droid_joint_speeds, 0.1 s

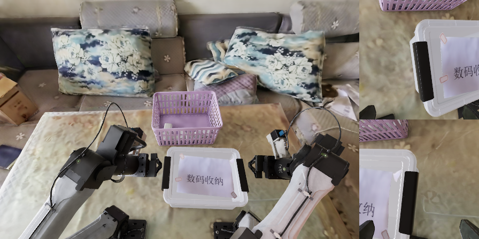R joints -44 59 72 -90 -29 -43, 171 -280 237, 47 22 -85, 9 -98 -20, 92. L joints -29 51 67 -75 10 -28, 159 112 241, 37 -39 -84, -14 -92 37, 92. Camera -101 -4 819, 62 2 -78, 3 -100 0

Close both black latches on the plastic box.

[0.07, -0.03, 0.09, 0.02, 0.07, 0.12, 0.00, 0.02, 0.02, 0.05, -0.04, 0.01, 0.02, 0.00]
